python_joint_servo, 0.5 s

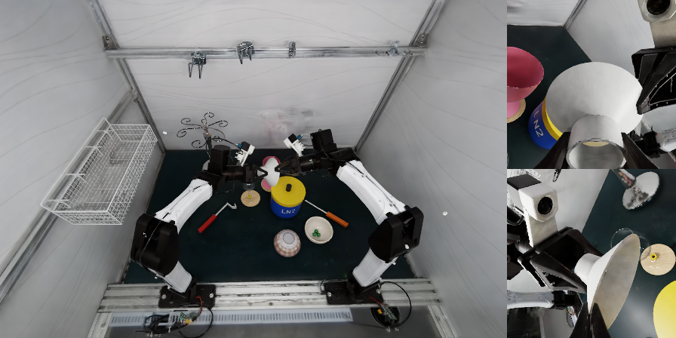R joints 19 98 95 -42 -52 21, 360 -36 296, 14 89 -44, 45 -45 -77, 3. L joints -22 94 74 -10 49 -21, 369 25 263, 25 -91 -32, -64 -40 66, 44. Camera -131 64 888, 64 -1 -77, -2 -100 0
right.servo_j([0.336, 1.712, 1.662, -0.741, -0.910, 0.365])
right.gripper.move(0.003)
left.servo_j([-0.376, 1.634, 1.294, -0.183, 0.849, -0.358])
left.gripper.move(0.044)

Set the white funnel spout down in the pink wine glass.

right.servo_j([0.336, 1.713, 1.661, -0.737, -0.923, 0.363])
right.gripper.move(0.000)
left.servo_j([-0.379, 1.632, 1.292, -0.184, 0.837, -0.359])
left.gripper.move(0.065)
